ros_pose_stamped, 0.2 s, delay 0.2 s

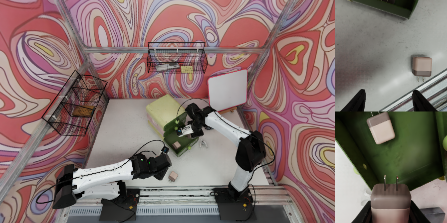R 315 -101 128, 13 11 -99, 95 26 15, 41. L 117 95 114, 35 -22 -91, -55 -83 -1, 61. Camera -129 53 883, 64 0 -77, -1 -100 0
right_pose: {position: {x: 0.3151, y: -0.1011, z: 0.1275}, orientation: {x: 0.603, y: 0.794, z: 0.083, w: 0.016}}
right_gripper: {position: 0.0409}
left_pose: {position: {x: 0.1173, y: 0.0955, z: 0.1138}, orientation: {x: 0.936, y: -0.283, z: 0.203, w: 0.054}}
left_gripper: {position: 0.0609}

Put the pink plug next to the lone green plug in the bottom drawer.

right_pose: {position: {x: 0.3545, y: -0.0885, z: 0.0846}, orientation: {x: 0.496, y: 0.858, z: 0.131, w: -0.009}}
right_gripper: {position: 0.0287}
left_pose: {position: {x: 0.0936, y: 0.0532, z: 0.0897}, orientation: {x: 0.924, y: -0.287, z: 0.242, w: 0.069}}
left_gripper: {position: 0.0616}
